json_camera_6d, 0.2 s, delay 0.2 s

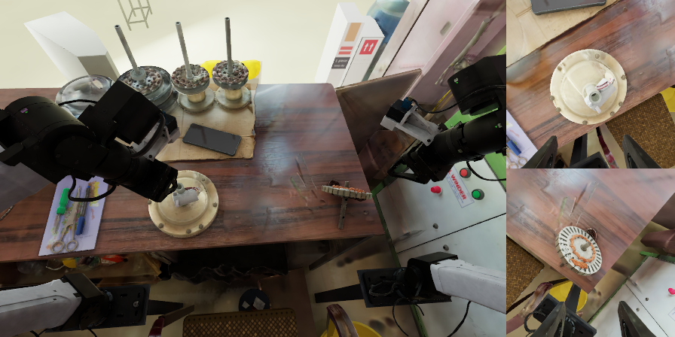R 308 -9 506, -26 27 93, 73 -57 37, 52. L -193 25 498, 10 25 96, 90 39 -20, 64. Camera 652, 4 -50 -86
{"right": {"position": [0.308, -0.009, 0.506], "rotation": [-0.633, -0.773, 0.049, 0.730, -0.573, 0.373], "gripper": 0.052}, "left": {"position": [-0.193, 0.025, 0.498], "rotation": [0.427, -0.884, 0.189, 0.899, 0.393, -0.195], "gripper": 0.064}}

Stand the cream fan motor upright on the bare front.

{"right": {"position": [0.308, -0.009, 0.506], "rotation": [-0.632, -0.773, 0.049, 0.730, -0.573, 0.372], "gripper": 0.052}, "left": {"position": [-0.193, 0.022, 0.494], "rotation": [0.425, -0.892, 0.157, 0.899, 0.394, -0.193], "gripper": 0.064}}
